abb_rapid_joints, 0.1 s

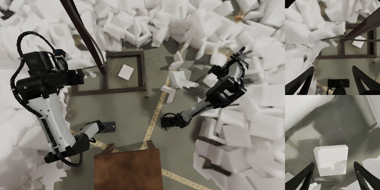R joints -46 124 99 -59 4 -1, 294 -588 42, 1 -13 -99, -72 -69 8, 93. L joints 12 78 98 -83 5 12, 279 303 296, 46 0 -89, -2 -100 -2, 94. Camera 55 2 876, 17 -5 -98, -8 -100 4
T_ROB_R: MoveAbsJ [-46.4,124.3,99.3,-59.2,4.4,-0.7], vmax, fine, tool0;
T_ROB_R: g_MoveTo 93.2;
T_ROB_L: MoveAbsJ [12.2,78.0,97.9,-83.4,5.4,12.4], vmax, fine, tool0;
T_ROB_L: g_MoveTo 94.0;

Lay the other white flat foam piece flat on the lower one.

T_ROB_R: MoveAbsJ [-48.0,126.9,97.7,-57.6,-0.2,-3.0], vmax, fine, tool0;
T_ROB_R: g_MoveTo 94.0;
